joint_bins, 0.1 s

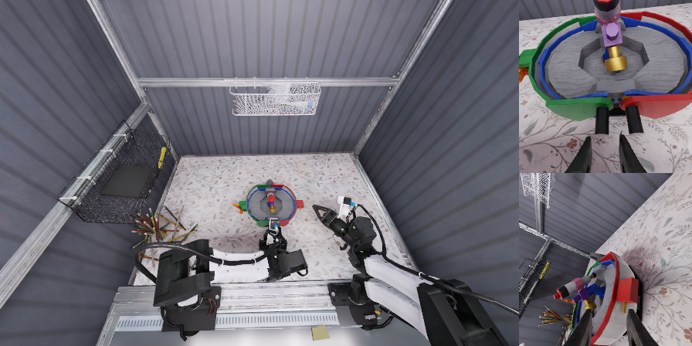R joints 8 62 5 48 -27 55, 288 -187 137, 81 57 -13, 20 -48 -86, 32. L joints -79 99 55 -28 -59 -65, 208 11 90, 87 2 -48, -2 -100 -7, 23. Camera -59 56 792, 64 -1 -77, -2 -100 -1

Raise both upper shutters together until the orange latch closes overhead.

122 133 128 132 118 113 0 128 128 127 130 127 129 62
